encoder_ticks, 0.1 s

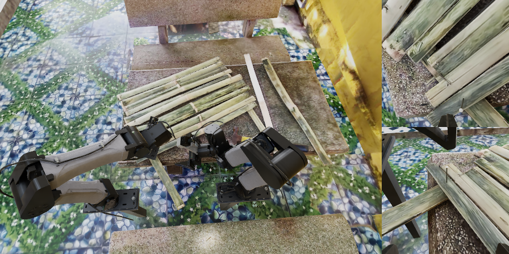R joints 31 83 8 40 -45 -26, 162 -13 55, 12 91 -39, 99 -13 -1, 92. L joints -57 73 48 -57 -23 -36, 180 113 96, 40 12 -91, -28 -93 -24, 1. Camera -135 -45 856, 46 -3 -89, -7 -100 0
2403,2989,2142,2504,1531,1748,92,1396,2874,2592,1400,1785,1639,1

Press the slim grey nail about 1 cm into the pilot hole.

2403,2989,2142,2504,1531,1748,92,1455,2900,2634,1371,1903,1735,0
